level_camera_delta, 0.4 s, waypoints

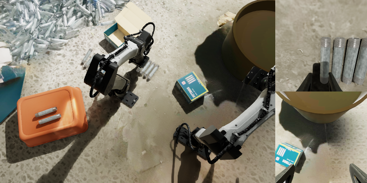R 482 675 267, 30 87 40, 82 -2 -57, 94. L 11 940 492, 9 99 15, 83 1 -56, 30. Camera 983, 0 95 33, 100 0 0

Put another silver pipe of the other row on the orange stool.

R500500500 L500533509478497513499
